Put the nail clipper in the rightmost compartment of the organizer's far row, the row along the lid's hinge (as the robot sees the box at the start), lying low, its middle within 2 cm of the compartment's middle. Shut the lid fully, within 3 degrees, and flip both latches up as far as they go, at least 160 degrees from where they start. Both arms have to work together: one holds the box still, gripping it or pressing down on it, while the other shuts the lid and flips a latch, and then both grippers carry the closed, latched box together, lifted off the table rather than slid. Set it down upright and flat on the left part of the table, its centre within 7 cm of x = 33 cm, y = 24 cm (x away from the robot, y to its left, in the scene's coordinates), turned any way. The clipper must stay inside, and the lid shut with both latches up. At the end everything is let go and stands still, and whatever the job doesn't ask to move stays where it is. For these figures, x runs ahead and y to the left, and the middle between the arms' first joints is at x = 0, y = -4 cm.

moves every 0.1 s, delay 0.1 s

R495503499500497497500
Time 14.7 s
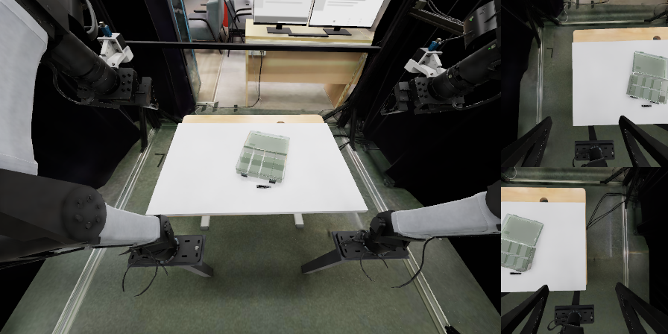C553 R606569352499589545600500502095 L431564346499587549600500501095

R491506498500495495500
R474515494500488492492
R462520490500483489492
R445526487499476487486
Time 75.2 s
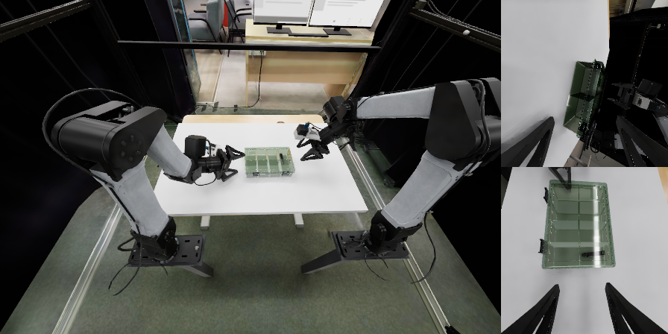C553 R553626361441580502497495600066 L496630354583541538534409524088

R495501489494499506500 L505486501507504497500
R495501489494499505500 L505487501506504497500
R495501490494499505500 L505488500506504498500
R495501490494499505500 L505488500506503498500
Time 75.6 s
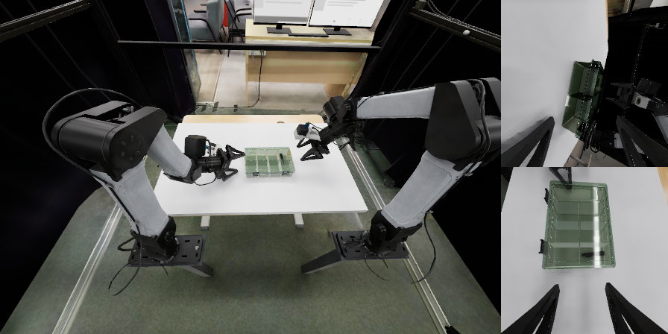C553 R553625361440580502497496600066 L496630354583540538533409523088

R495501490494499505500 L504489501505503498500
R495501490495499505500 L504489501505503498500
R495501491495499505500 L504489501505503498500
R495501491495499505500 L504489501505503498500
R495501491495499505500 L504489501505503498500
R495501491495499505500 L504489501505503498500
R495501491495499505500 L504489501505503498500
R496502491495499504500 L504489501505503498500
R497503492496499503500 L504489501505503498500
R499503494497500502500 L504489501505503498500
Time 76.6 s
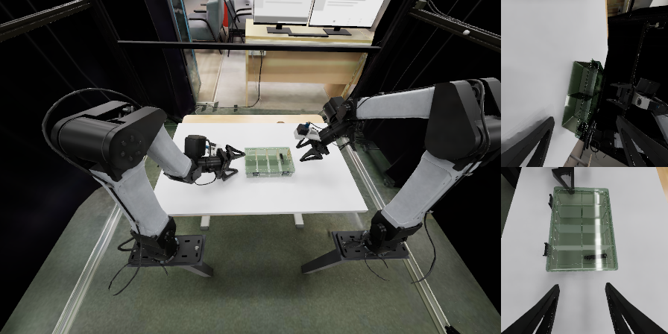C553 R552625360438578500496497600066 L496630354583540538533409523088

R500502496 L503491501505502498500
R500502498 L502494500503502499500
L501497500
hold
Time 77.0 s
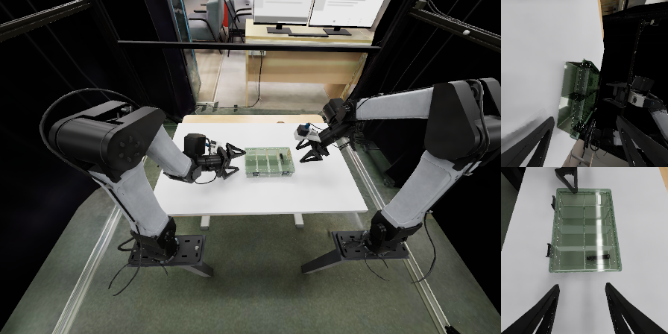C553 R552625359437578498496499600066 L497627355585537538532407519088

hold
hold
hold
R503515503500501493500
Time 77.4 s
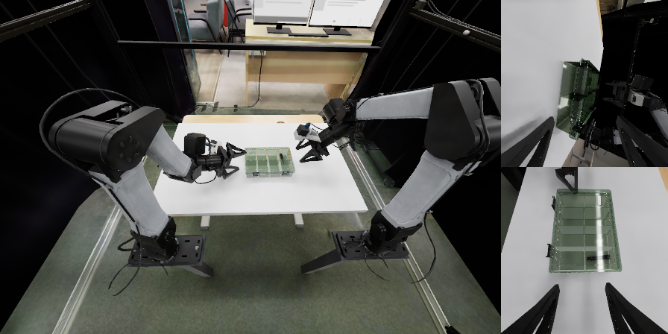C553 R551625359437577498496499600066 L497627355585537538532407518088

R505529508501501485500
R504538511502501480500
R503540513504501478500
R494529511504501485500
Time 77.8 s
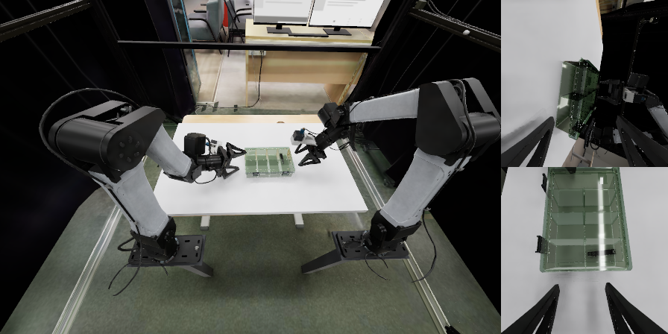C553 R552634359445583496496502600066 L497627355585536537532407517088

R488519508504501493500
R490510506503501497500
R495505504502500498500
R500503503502500498460
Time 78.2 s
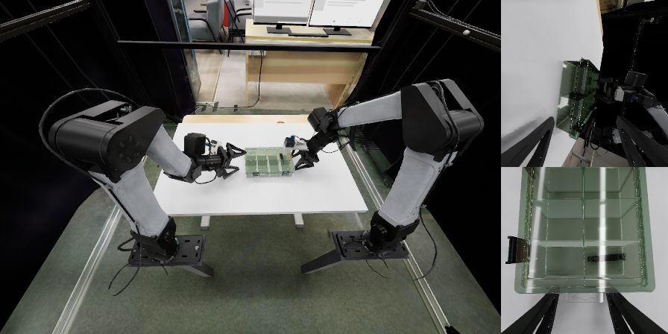C553 R549640359451587496496502600066 L497627355585537537532407518088

R500502502502500498460
R500502502502500498460
R500502502502500498461
R501502502502500498461
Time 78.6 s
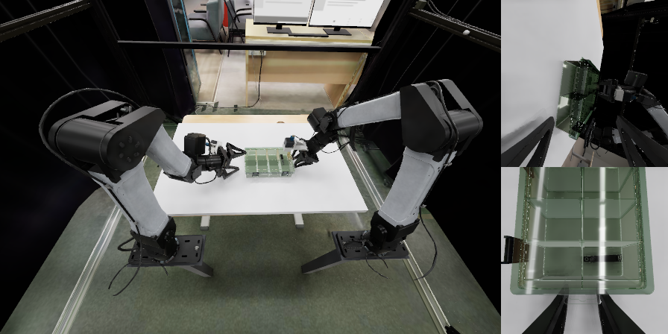C553 R549640360451587496496502600040 L497627355585537537532407518088

R501502502502500498461
R499499501501498506490
R497497499501497514490
R497497499501496518490
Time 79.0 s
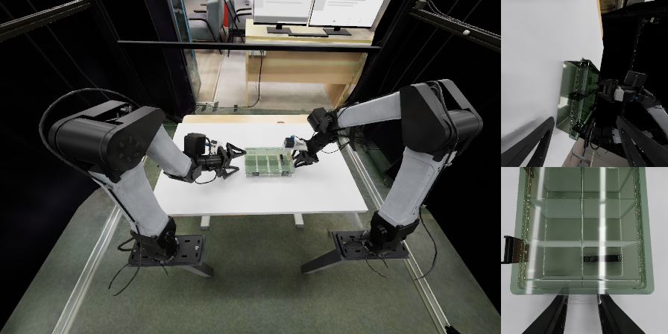C553 R549640360449586496496502600040 L497627355585537537532407518088

R497497500502497519490
R498499501501498512490
R499501501501499505490
R498500501 L508498505501501497500
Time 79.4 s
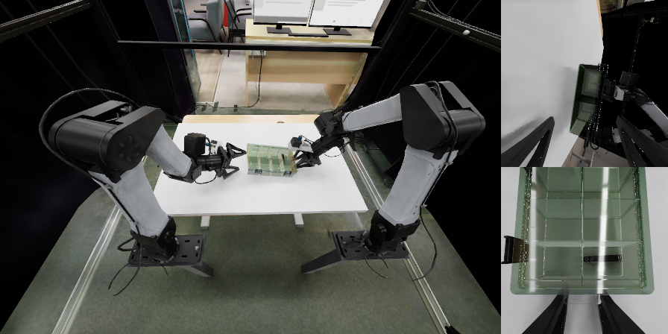C553 R550640359438578496495502600040 L497627355585537537532407518088

R498500501 L515496509502502494500
R498500501 L521498513503503493500
R498500501 L524503512502504492500
R498500501 L522505510501504493495
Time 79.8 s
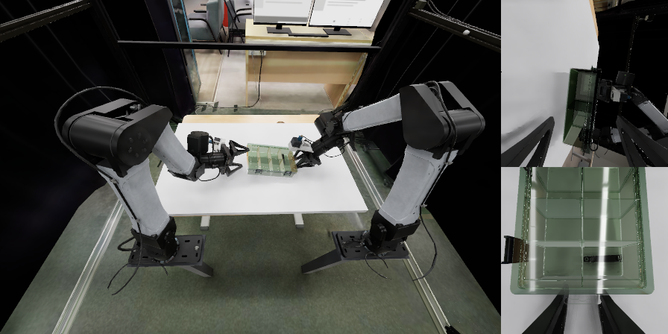C553 R550640359437578496495502600040 L501626358588532536529405514088

L520505510501504493495
R500501502501500497490 L513506506500503495482
R502502502501500494490 L507509502500501497485
R502501502501501493490 L503512498498500499476
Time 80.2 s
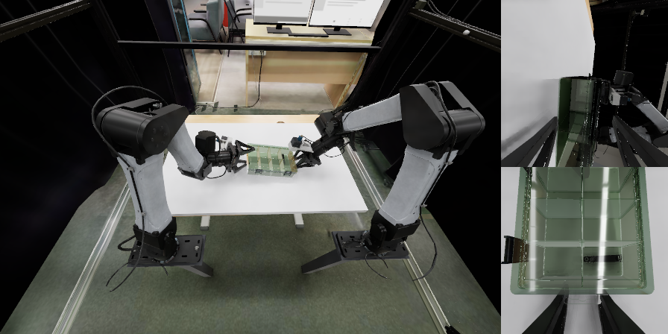C553 R550640359437578496495502600040 L506627361590527533525404511073

R501500503501501492490 L502511498499500499483
R500499503501500493490 L502508497499501499484
R500499503501500494490 L503503497500501498493
R499497503502500495490 L503503497500501499493
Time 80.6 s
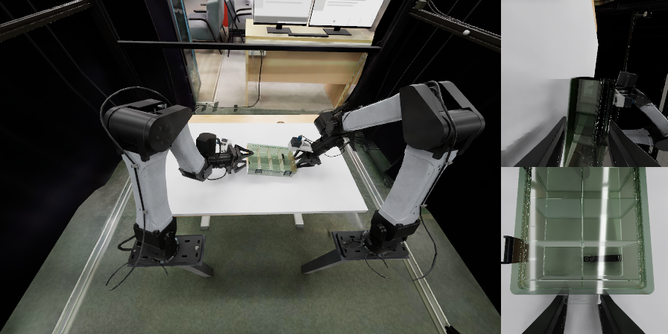C553 R550640359438578496495502600040 L506630361590528534525404513053

R499496504502500496490 L503503497500501499494
R499496504502500496490 L501503497500500499504
R499496504502500496490 L499504498500499500500
R499496504502500496490 L499504498
R499496504502500496490 L499504498
R499496504502500497490 L499504498
R499497503502500497490 L500504497
R500497503 L501504497
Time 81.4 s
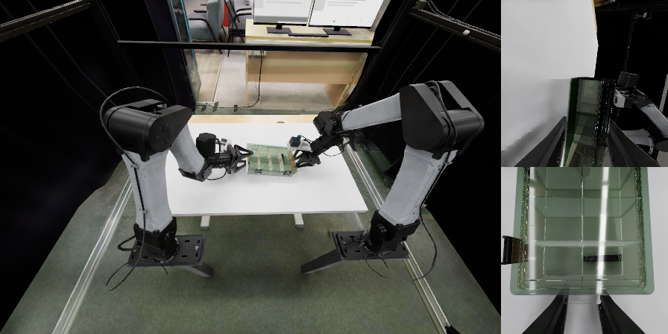C553 R550640359440580495495502600040 L506630361590528534525404513052

R500497503 L501504498
R501497503 L501503498
R501497503 L502503498
R500496503 L502503498
R500497503 L502503498
R501497503 L502503498
R501497503 L502503498
R500497503 L502503498
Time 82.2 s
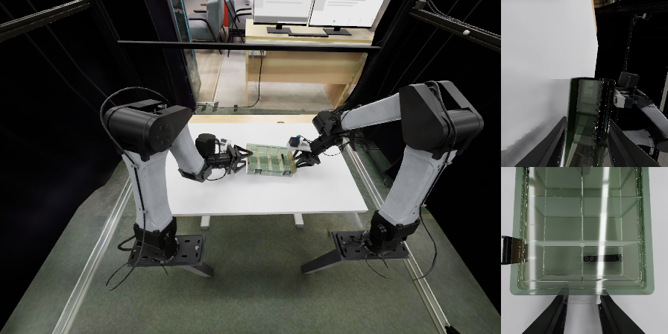C553 R549640359441580495495502600040 L505630361589528535525404513052

R500496503 L501503498
R500497502 L501503498
R500496502 L501502498
R500496502 L501502497
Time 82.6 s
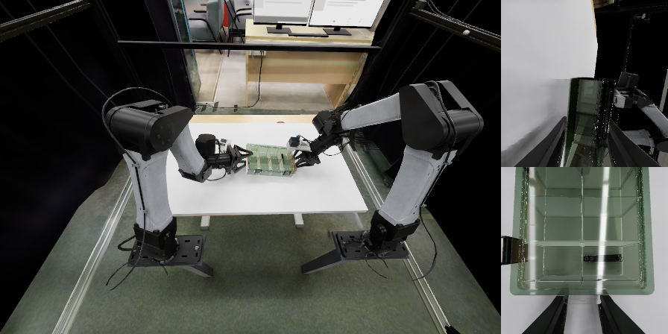C553 R550640360441581496495502600040 L505630361589528535525404513052

R500496502 L501502497
R500497502 L501502497
R500497502 L501502497
R500497502 L501502498
R500496502 L501502498
R500496502 L501502498
R500497502 L501502498
R500497502 L501502498
R503484498499501494490 L499489497499501495500
R505472495497502488490 L497475496498502491500
R499457496498503485490 L490465494499503487500
R493447499500504484490 L484457494502504485500
R470461505502504491490 L468468490504506490500
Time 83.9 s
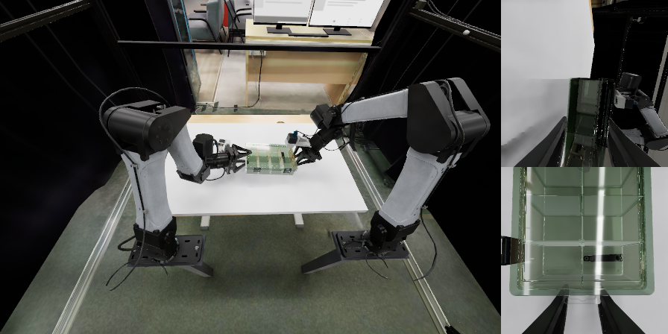C553 R549635358448585493496506600040 L505628360591524535520403516052

R450478510503504497490 L455482486504508496500
R438493509502504501490 L445492484503508499500
R434499509501504502490 L442496483503508499500
R434501508501503502490 L442497484504507499500
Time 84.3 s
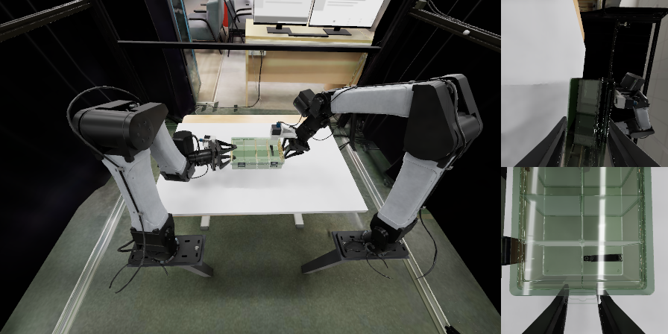C553 R533624359455589495496503600040 L488621360592516536512402513052

R435500507500503502490 L442496485506507498500
R437499507500503501490 L444493483508505498500
R438499505500502501490 L445491480509503498500
R439500502 L445488476509504501500
